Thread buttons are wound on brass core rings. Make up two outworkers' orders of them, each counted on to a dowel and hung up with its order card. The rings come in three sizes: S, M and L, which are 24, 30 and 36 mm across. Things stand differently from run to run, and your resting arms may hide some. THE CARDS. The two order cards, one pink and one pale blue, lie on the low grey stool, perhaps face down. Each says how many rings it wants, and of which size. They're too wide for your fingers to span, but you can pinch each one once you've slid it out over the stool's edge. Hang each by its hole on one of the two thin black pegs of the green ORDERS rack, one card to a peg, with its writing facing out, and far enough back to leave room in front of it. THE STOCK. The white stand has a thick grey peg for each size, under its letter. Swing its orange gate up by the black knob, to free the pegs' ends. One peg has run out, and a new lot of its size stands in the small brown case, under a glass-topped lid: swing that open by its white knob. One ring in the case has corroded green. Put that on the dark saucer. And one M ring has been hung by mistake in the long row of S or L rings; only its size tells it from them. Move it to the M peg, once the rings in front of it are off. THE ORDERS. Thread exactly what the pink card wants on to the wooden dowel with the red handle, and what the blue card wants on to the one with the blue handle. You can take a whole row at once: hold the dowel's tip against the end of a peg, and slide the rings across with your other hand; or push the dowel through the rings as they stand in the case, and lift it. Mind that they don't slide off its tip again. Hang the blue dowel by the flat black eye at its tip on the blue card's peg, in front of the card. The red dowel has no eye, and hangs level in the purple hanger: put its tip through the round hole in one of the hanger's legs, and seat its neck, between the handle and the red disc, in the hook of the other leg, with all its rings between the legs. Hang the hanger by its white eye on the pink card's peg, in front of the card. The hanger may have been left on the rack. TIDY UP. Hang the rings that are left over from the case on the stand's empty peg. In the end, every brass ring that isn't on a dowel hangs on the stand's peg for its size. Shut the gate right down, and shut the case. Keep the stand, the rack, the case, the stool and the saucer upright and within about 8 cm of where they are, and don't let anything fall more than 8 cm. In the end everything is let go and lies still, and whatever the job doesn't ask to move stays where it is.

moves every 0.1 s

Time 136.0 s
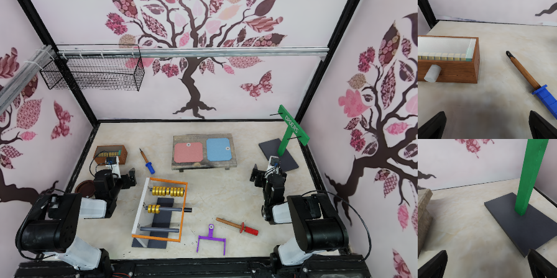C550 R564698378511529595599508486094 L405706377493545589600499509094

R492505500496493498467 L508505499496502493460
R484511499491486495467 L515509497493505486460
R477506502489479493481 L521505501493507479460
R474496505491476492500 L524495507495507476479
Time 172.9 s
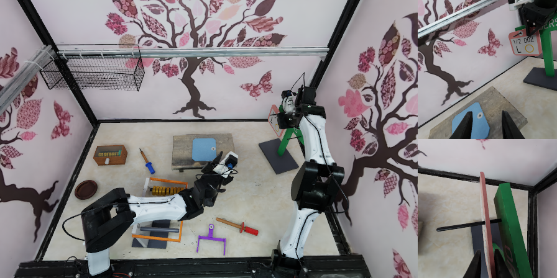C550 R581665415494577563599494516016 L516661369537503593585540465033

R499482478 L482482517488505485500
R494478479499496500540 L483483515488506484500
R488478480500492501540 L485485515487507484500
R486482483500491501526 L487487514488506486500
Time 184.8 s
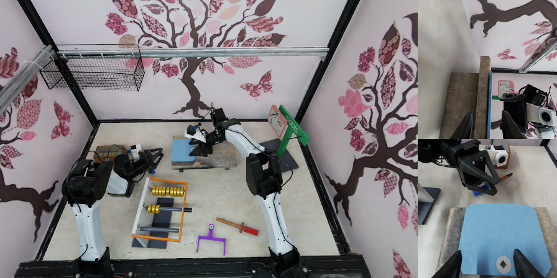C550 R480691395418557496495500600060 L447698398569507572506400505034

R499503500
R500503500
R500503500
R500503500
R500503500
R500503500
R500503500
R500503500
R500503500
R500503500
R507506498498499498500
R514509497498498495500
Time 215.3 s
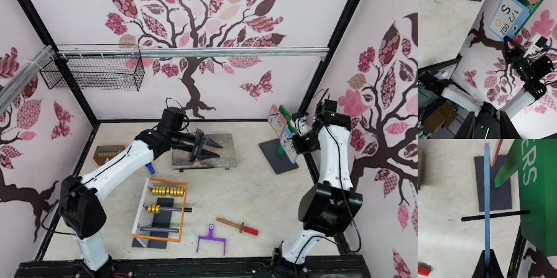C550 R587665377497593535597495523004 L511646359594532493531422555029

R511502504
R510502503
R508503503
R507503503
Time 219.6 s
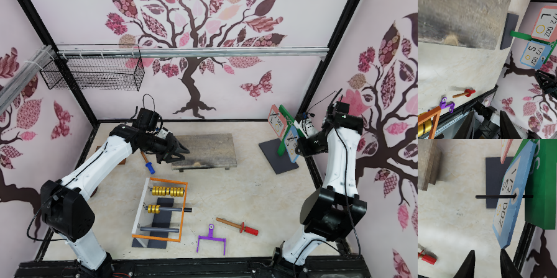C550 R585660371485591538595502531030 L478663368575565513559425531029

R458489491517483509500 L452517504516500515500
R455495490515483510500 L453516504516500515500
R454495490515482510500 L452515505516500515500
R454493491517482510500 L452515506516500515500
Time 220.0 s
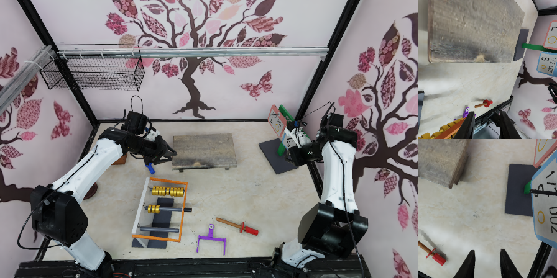C550 R574664365472586542590509543030 L465669370565572522568431523029

R455493491517483510500 L453515507516500515500
R454493490517483510500 L453514508517500515500
R454492490517482511500 L453513509518501515500
R455492490517483511500 L454511510518501515500
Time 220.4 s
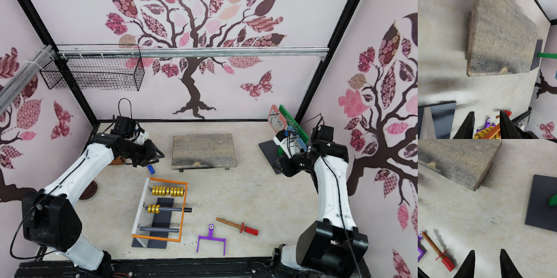C550 R562667359458579544583513555030 L452675372555578532577439517029

R455493490516483511500 L454511511519500515500
R455493489517483512500 L454511512519500516500
R456493490517484512500 L455511511519500516500
R456493489517484512500 L454509513520500516500
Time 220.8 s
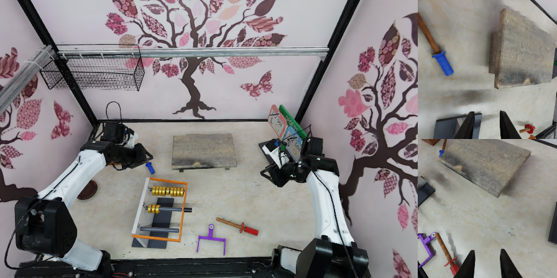C550 R550670354445571544573516566030 L439680375543580543585448511029

R455491490517484512500 L453509514520500516500
R457490490516485512500 L454507514520500516500
R457490490516485513500 L454506515520500517500
R456491490516485514500 L454506514520501517500
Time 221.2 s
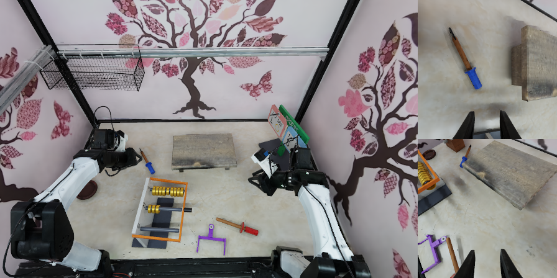C550 R538673348433562542562515577030 L425686378531578554591459506029

R457490490516486514500 L455504514520501517500
R457490488515486514500 L454505512519500516500
R458490487515486513500 L455506511519500516500
R457491486515485513500 L454507510518499516500
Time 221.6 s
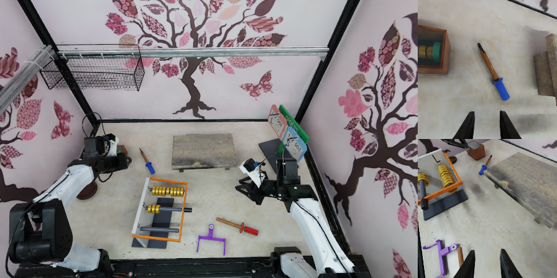C550 R526677343423552537550514585030 L412691380520575563596471504029

R466489490513488512500 L463502509516499514500
R466489489513488512500 L463501510516500514500
R464489488513487513500 L461503510517500515500
R459491482514485513500 L455510508516499516500
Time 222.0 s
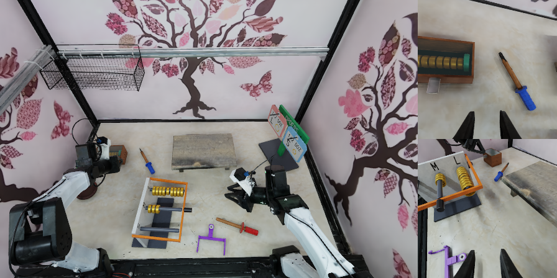C550 R516681337415544529539513591030 L401695381511569571598481503029

R467488488513488512500 L464509506513499514500
R468486489514488513500 L465510508513499514500
R465485488515488514500 L463509509514499515500
R461490483514486514500 L457512508515499516500
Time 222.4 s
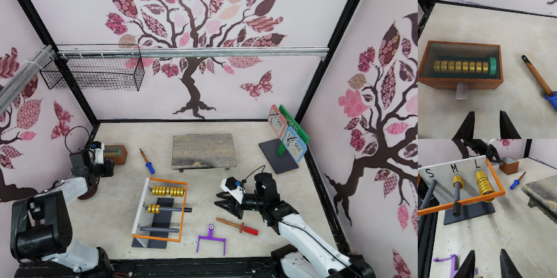C550 R506684331409535521526511596030 L390700383502564577600491504029

R468489487512489512500 L464509506512499513500
R472484493513491512500 L478501505510500510500
R475480497514493513500 L490493504508501507500
R475483495514493512500 L495493502507501505500
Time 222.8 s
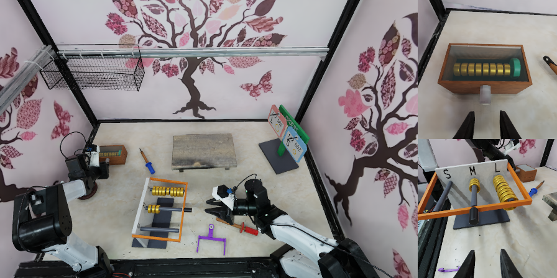C550 R498686327405528512515509598030 L383703384497559580600498506029

R479484496513494511500 L496498498504501504500
R482482497513495510500 L497501497503501503500
R485480499512496510500 L497502496502500502500
R487482498511497509500 L496502496
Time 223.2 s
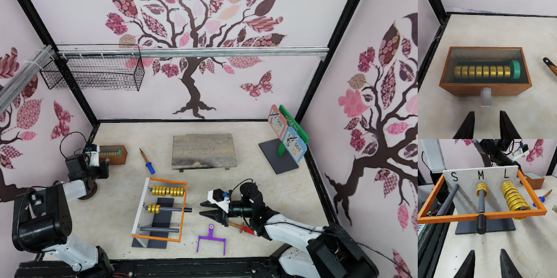C550 R493686325403522508509505599030 L383703384496558581600499505029

R489484499509497508500 L496503495
R492487498507498506500 L497503495
R494490498505498504500 L497502496
R494492496504498503500 L497502496
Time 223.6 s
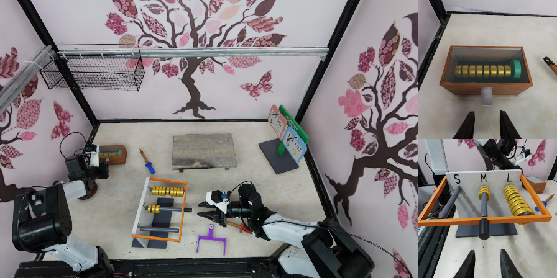C550 R492686324402520507508503600030 L383703384496558581600499505029

R495493497504498503500 L497502496
R496492498504499503500 L498501497
R497491500504499504500
R497490500505499504500 L500497501
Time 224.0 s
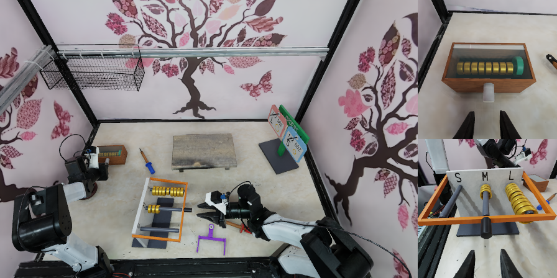C550 R491687324402521506507504600030 L382704383495558582600500506029

R497489500505499504500 L500498501
R497489499505499504500
R497490499504499503500
R498493499503499502500
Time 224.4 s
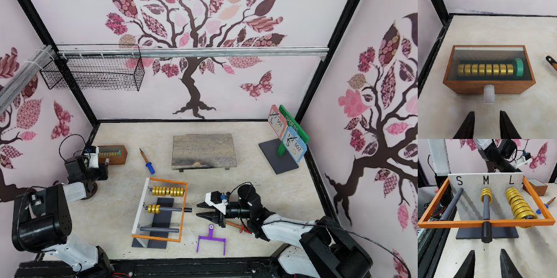C550 R491686323402519506506502600030 L382703383495557582600501505029

R499495500
R500496500
R500497500
R500497500
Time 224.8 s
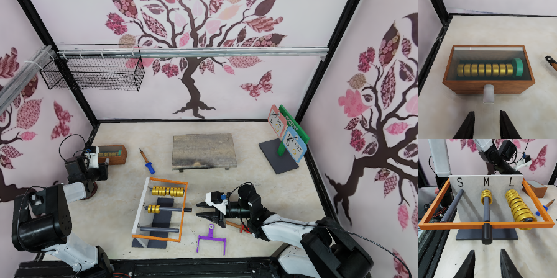C550 R491685323402518506506501600030 L382703383495557582600501505029

hold
hold
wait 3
R494500502500501500500
R489500504501501501500
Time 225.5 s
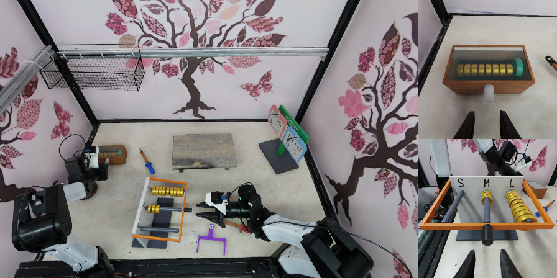C550 R490685323402518505506500600030 L382703383495557582600501505029

R484501505
R483501507
R485497508501503502500
R487495508501503502500
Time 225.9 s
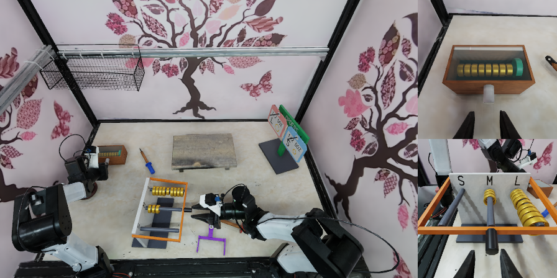C550 R486687322402519504504501600030 L382703383495557582600501505029

R488495508501503502500
R488497507
R488498506
R490499506
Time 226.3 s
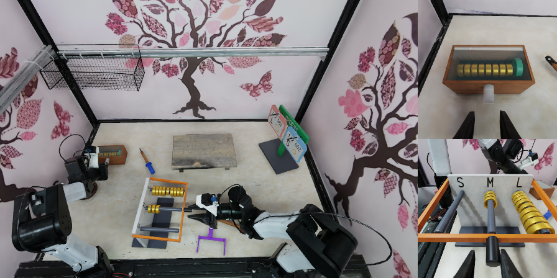C550 R483687322402518504504501600030 L382703383495557582600501505029

R491498506500501501500
R493498505
R495497505500501501495
R496498504500501501495
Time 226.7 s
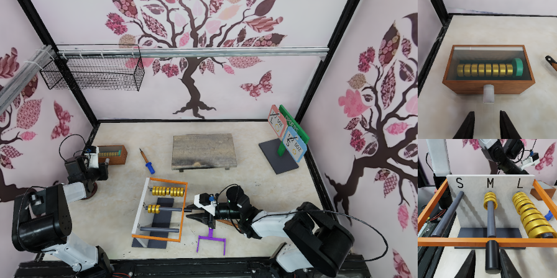C550 R482687322402518504504501600027 L382703383495557582600500505029

R497498504500501501494
R497498504500501501494
R497498504500501501494
R497498503500501501494
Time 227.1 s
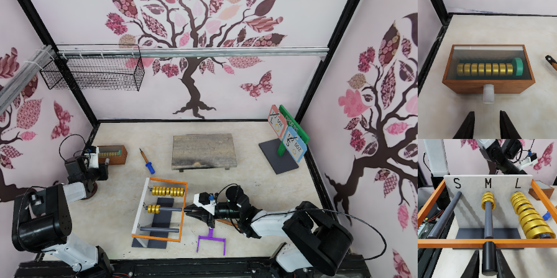C550 R481687323402518505505501600019 L382703383496557582600500505029

R498498502500501501494
R499498501500501501494
R499499500500500500495
R499499500500500500495
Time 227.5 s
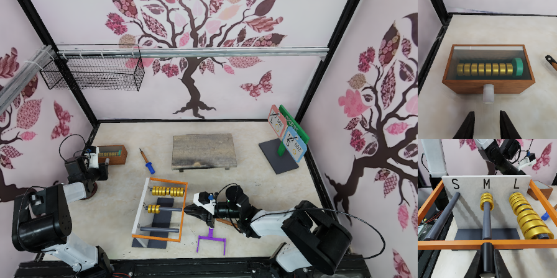C550 R481687324402518506506501600015 L382703383496557582600500505029

R499499499500500500495
R499499500500500500507
hold
hold
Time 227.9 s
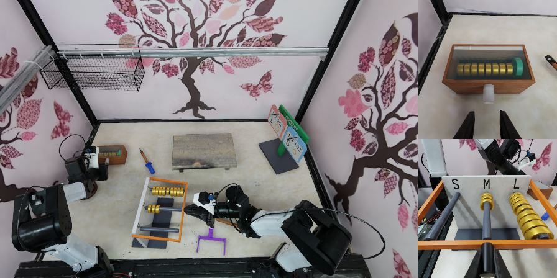C550 R481687324402518506506501600015 L382703383496557582600500505029

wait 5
R503503497496499495500
R506508495492499489500
R507494496492499489500
R507480497494500490500
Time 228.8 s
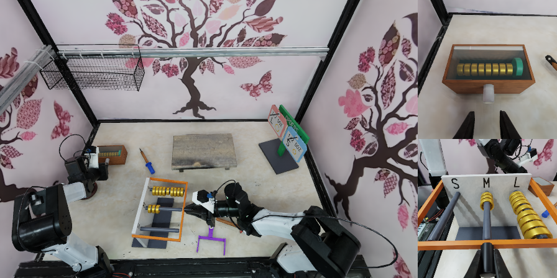C550 R481685324403524505506503600015 L382703383496557582600500505029

R504469497496500492500
R501462498498500494500
R497459499499501495500
R493458500500501495500
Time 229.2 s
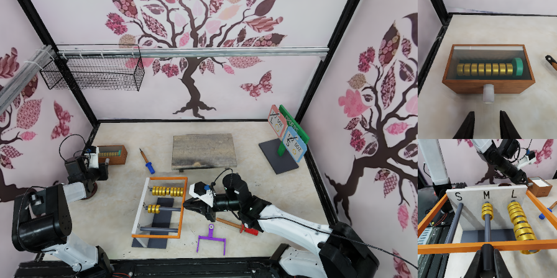C550 R481674324405530505507505600015 L382703383496557582600500505029

R488456501501501496500
R485455502502500496500
R482459502503500496500
R481465502502500495500
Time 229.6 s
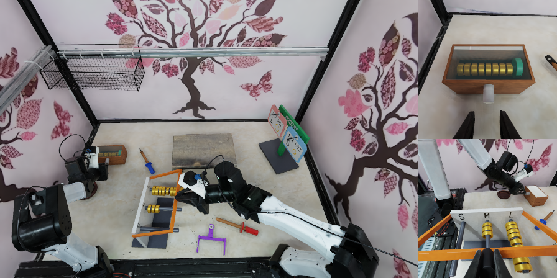C550 R475659324406532506508503600015 L382703383496557582600500505029

R479471502501500495500
R476473503501500495500
R471473503501500495500
R468474502500500495500
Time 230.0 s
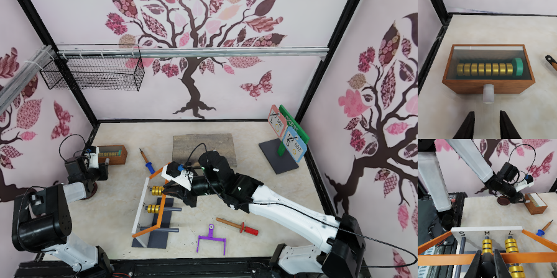C550 R465648325407536506507501600015 L382703383496557582600500505029

R471480502500500495500
R476487502499501495500
R480491502499501496500
R480492502499501496500
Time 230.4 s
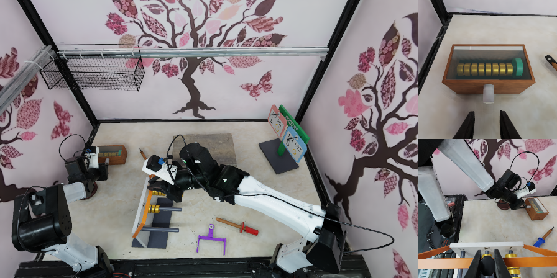C550 R456643325408539506506500600015 L382703383496557582600500505029

R479493502499500497500
R480494501
R485496501
R490497501
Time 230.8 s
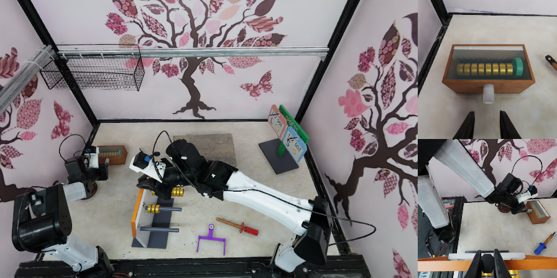C550 R449640326409541505506500600015 L382703383496557582600500505029

R492496500500500499500
R499497500500500501500
R504499500
R508500500500499503500
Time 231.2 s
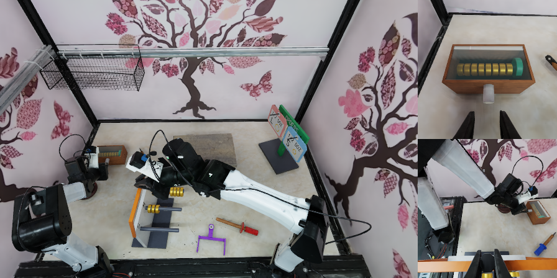C550 R448640326409541506506500600015 L382703383496557582600500505029

R511500500500499503500
R511500500
R511502499
R512503498
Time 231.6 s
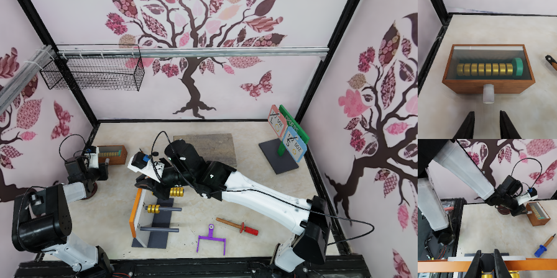C550 R448640326408539506506500600015 L382703383496557582600500505029

R512503498500499500520
R511503498500499500520
R510502498500499499513
R509502499
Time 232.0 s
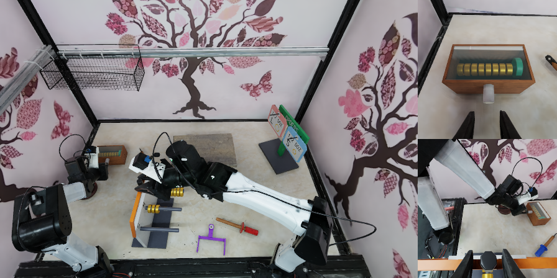C550 R449641325408539505506500600034 L382703383496557582600500505029

R509501499
R509501499
R509502499
R507502500
R504503501
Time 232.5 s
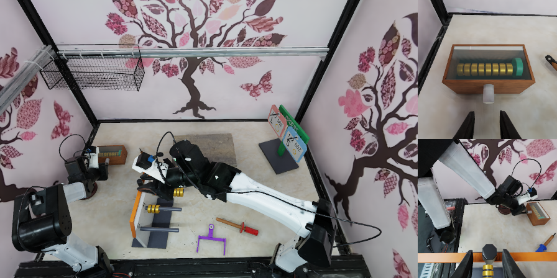C550 R451640325408538505506500600034 L382703383496557582600500505029

R501505500
R500505500
R500504500
R500503500
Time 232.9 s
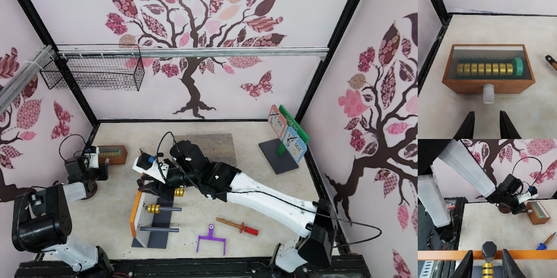C550 R451640325408539505505500600034 L382703383496557582600500505029

hold
hold
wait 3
R507498499 L501502505
R515496498499500499500 L502505511501501501500
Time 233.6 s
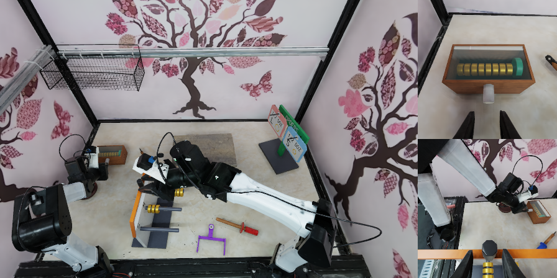C550 R452641325409540505505500600034 L382704383496557582600500505029

R521492498 L502508514
R523487498 L500510516
R520486497 L500506518
R516491496 L499499519503500502500
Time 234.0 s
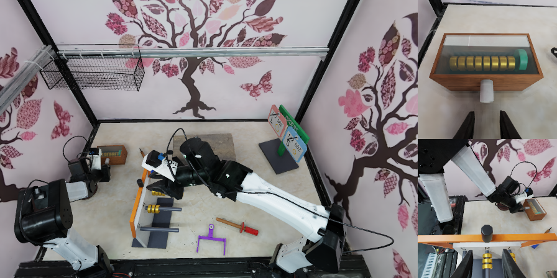C550 R458638325408540506506500600034 L383709384497560580600500504029

R511497497 L498494518504500502500
R507499498 L497495518504500501500
R504499499500499500500 L498498518503500501500
R503498499 L498501518503500501500
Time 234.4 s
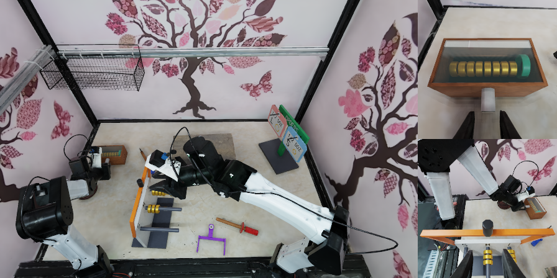C550 R460638325409540505506501600034 L382709386497559581600500504029

R503497499 L499500518503500501500
R503496499 L499499516503500501500
R503495499 L500498516503500501500
R502496499 L499496514503500501495
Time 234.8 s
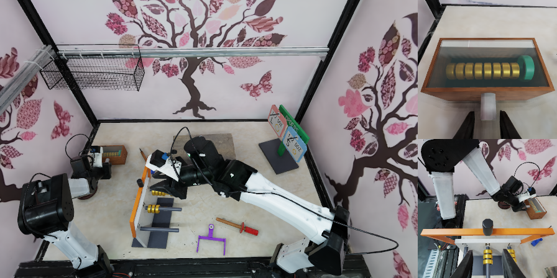C550 R460637325409540505505501600034 L382710388497559581600500504028

R502496499 L500496512503500501495
R501498500 L499496511503499501495
L499496511503499501495
L499496511503499501495
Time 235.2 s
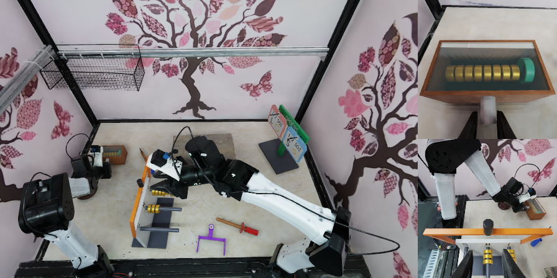C550 R461637325408540504505500600034 L382710389497558581600500504021

L500497509502500501495
L499497506502500501495
L499498503501500501495
L499500501500500500495
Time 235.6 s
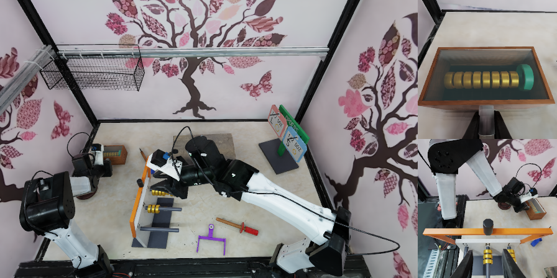C550 R461637325408540504505501600034 L383710391497557582600500504016

L498500501500499500495
L498500500500499500495
L498499500500499500495
L499499501500500500509
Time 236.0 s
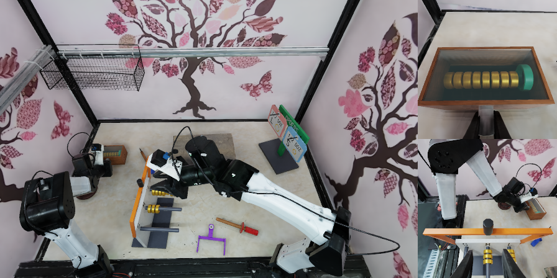C550 R461637325408540504505501600034 L383710391497557582600500504015

L499500501
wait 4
L499499497
L498499494501500501500
L500499489
L500499483
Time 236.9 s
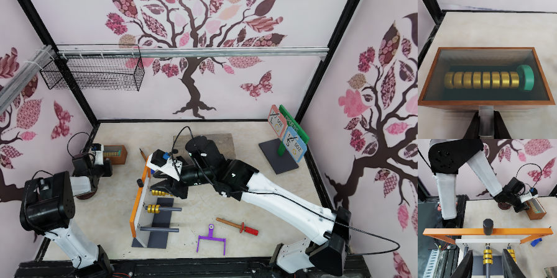C550 R461637325408540504505501600034 L382710391496557582600500504015

L501499478
L501499473
L502501471497500500500
L502503471496500499500
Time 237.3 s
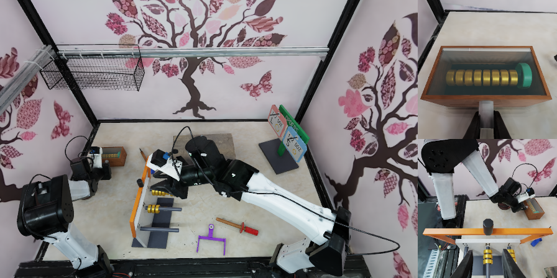C550 R461637325408540504505501600034 L382709387496556583600500505015

L504503474492501499500
L505503475488501498500
L505497481487501498500
L505491488487501498500
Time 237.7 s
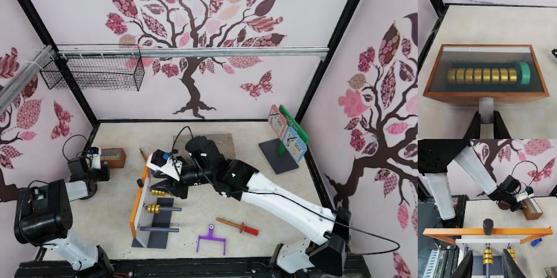C550 R461637325408540504505501600034 L382708384496561579600500505015

L504486494488501499500
L504483498489500499500
L502480502491500500500
L501477507492500500500
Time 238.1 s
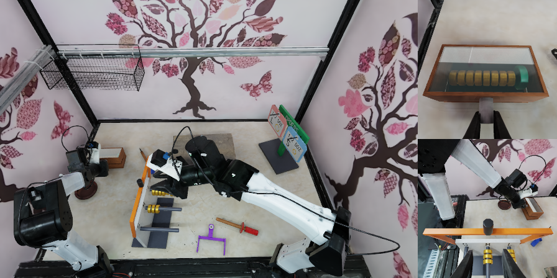C550 R461637325408540504505501600034 L382704385497570572600499505015

L501476511493500501500
L501478513493500501500
L501489511491500500500
L501498509489500499500
